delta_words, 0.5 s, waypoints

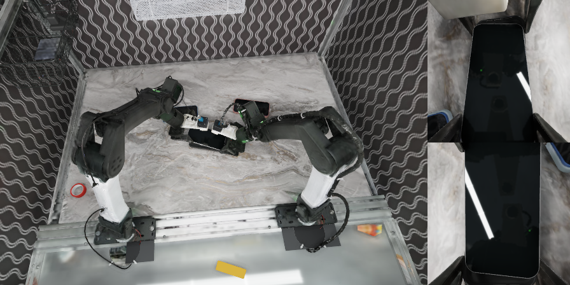R 23 834 426, -66 74 11, 18 1 98, 75. L -94 788 448, 49 87 0, -22 12 -97, 71. Camera 848, -2 89 46, 100 2 0

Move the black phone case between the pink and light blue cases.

R right 0 tipaway 1 close 40 L left 1 down 17 near 6 tipnear 5 ccw 1 tipleft 1 close 3
